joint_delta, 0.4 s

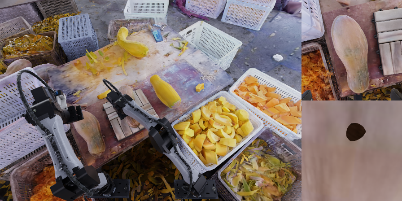R joints 47 141 132 -66 20 16, 409 136 94, 43 -4 -90, 42 -87 24, 81. L joints 33 81 98 -82 5 11, 257 367 294, 40 15 -91, 35 -94 0, 93. Camera -80 -22 927, 56 3 -83, 1 -100 -3

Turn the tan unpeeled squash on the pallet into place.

R472401379593395256474
